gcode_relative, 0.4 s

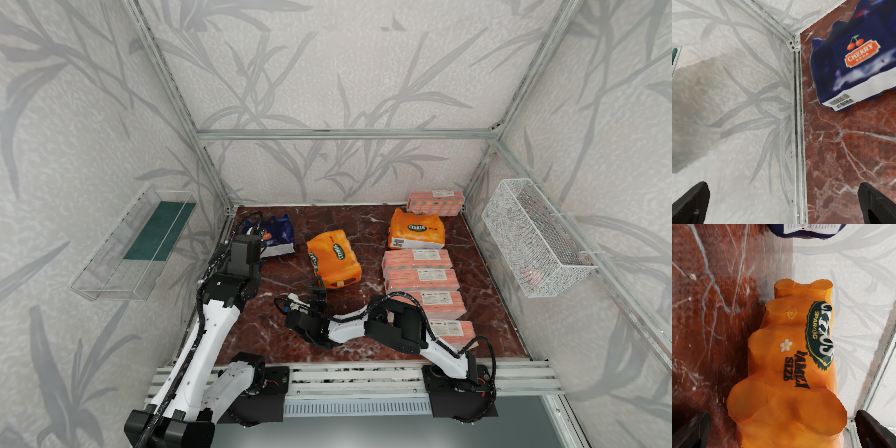R 284 118 59, 98 -6 -18, 18 1 98, 92. L 284 355 275, 70 49 -52, 0 -73 -68, 92. Camera -116 57 901, 64 0 -77, -1 -100 -1

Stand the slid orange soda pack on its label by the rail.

T1 G91 G1 X16.7 Y-4.1 Z-0.5 A-0.1 B0.1 C0.2 S92.7
T2 G91 G1 X0.3 Y-0.2 Z-0.1 A0.0 B0.0 C0.0 S92.8
